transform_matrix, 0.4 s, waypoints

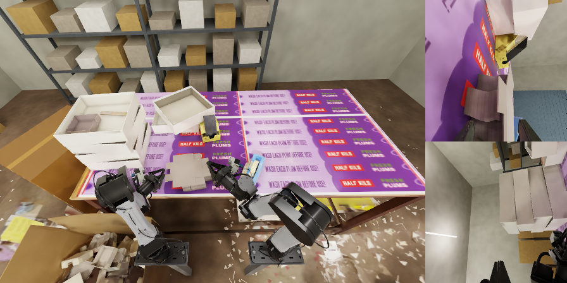R 292 33 228, 68 71 17, -1 24 -97, 0. L 345 279 65, 85 -51 -16, 8 -19 98, 43. Camera -125 6 860, 65 2 -76, 0 -100 -2
right matrix: 0.732 -0.010 0.681 0.292 -0.659 0.243 0.711 0.033 -0.173 -0.970 0.171 0.228; gripper: 0.000
left matrix: 0.529 0.076 0.845 0.345 0.840 -0.189 -0.509 0.279 0.121 0.979 -0.164 0.065; gripper: 0.043

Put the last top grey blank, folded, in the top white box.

right matrix: 0.727 0.006 0.687 0.299 -0.665 0.255 0.702 0.043 -0.171 -0.967 0.189 0.236
left matrix: 0.513 0.104 0.852 0.394 0.855 -0.151 -0.496 0.258 0.078 0.983 -0.166 0.066; gripper: 0.034
